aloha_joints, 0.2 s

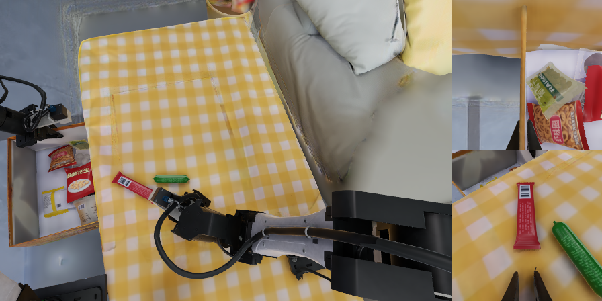R joints 69 104 30 36 13 9, 178 50 17, 49 64 -60, 80 -60 1, 14. L joints 14 141 101 -53 25 98, 444 345 -50, 5 -41 -91, -99 -11 -1, 4. Camera 90 -17 612, 32 -15 -93, -19 -98 9
[0.240, 2.465, 1.755, -0.921, 0.440, 1.716, 0.04, 1.206, 1.818, 0.526, 0.629, 0.235, 0.161, 0.15]

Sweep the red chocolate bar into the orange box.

[0.240, 2.465, 1.755, -0.921, 0.440, 1.716, 0.00, 1.169, 1.947, 0.664, 0.628, 0.186, 0.129, 0.14]
